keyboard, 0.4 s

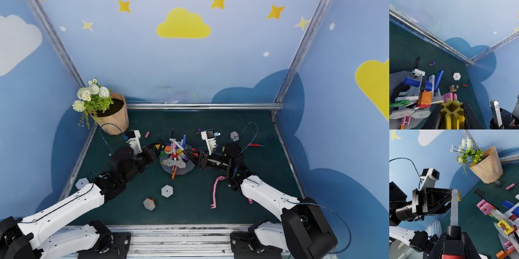R -25 623 392, -94 5 34, 29 66 69, 15. L -147 630 433, 50 23 83, 63 -76 -17, 26. Camera 889, 0 77 63, 100 0 0

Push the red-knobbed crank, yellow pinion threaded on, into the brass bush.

R> x15 L> d23 r11 w15 l14 x26
